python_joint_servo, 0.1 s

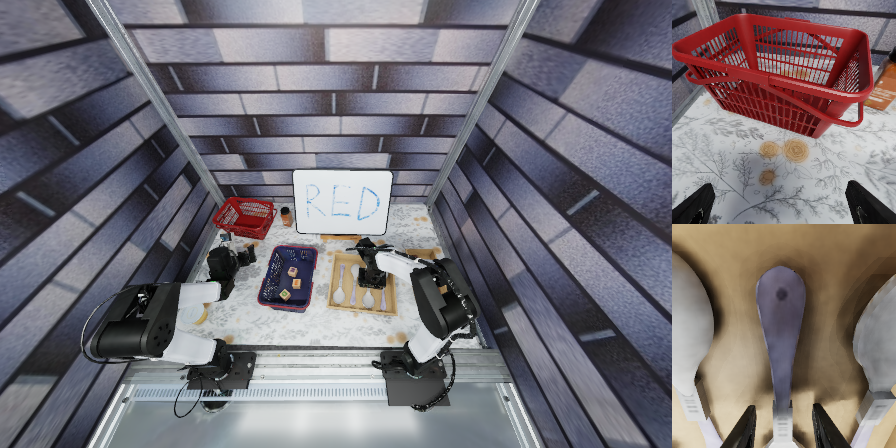R joints 23 99 55 -46 0 31, 260 -195 21, 0 0 -100, -14 -99 0, 41. L joints 3 89 25 39 -5 -5, 396 339 92, 89 14 -43, 17 -99 3, 95. Camera -50 -58 799, 63 0 -77, -1 -100 0
right.servo_j([0.402, 1.727, 0.967, -0.799, 0.003, 0.538])
right.gripper.move(0.041)
left.servo_j([0.047, 1.559, 0.434, 0.688, -0.095, -0.086])
left.gripper.move(0.095)

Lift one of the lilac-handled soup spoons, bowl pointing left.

right.servo_j([0.402, 1.727, 0.965, -0.797, 0.003, 0.538])
right.gripper.move(0.040)
